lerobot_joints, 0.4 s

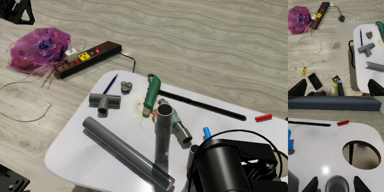R joints -54 110 25 40 -64 -42, 296 -382 21, 91 27 -30, 28 -96 -1, 55. L joints 13 76 98 -83 7 11, 276 273 308, 50 -1 -87, 0 -100 2, 95. Camera -207 -337 817, 59 31 -75, 47 -88 0
{"right_j1.pos": -54.5, "right_j2.pos": 109.6, "right_j3.pos": 24.6, "right_j4.pos": 40.1, "right_j5.pos": -64.0, "right_j6.pos": -41.7, "right_grip.pos": 58, "left_j1.pos": 12.9, "left_j2.pos": 75.9, "left_j3.pos": 97.8, "left_j4.pos": -82.8, "left_j5.pos": 7.3, "left_j6.pos": 10.7, "left_grip.pos": 100}

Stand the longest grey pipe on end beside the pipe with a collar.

{"right_j1.pos": -53.7, "right_j2.pos": 95.0, "right_j3.pos": 24.6, "right_j4.pos": 23.1, "right_j5.pos": -59.9, "right_j6.pos": -42.8, "right_grip.pos": 58, "left_j1.pos": 12.9, "left_j2.pos": 75.9, "left_j3.pos": 97.8, "left_j4.pos": -82.8, "left_j5.pos": 7.3, "left_j6.pos": 10.7, "left_grip.pos": 100}
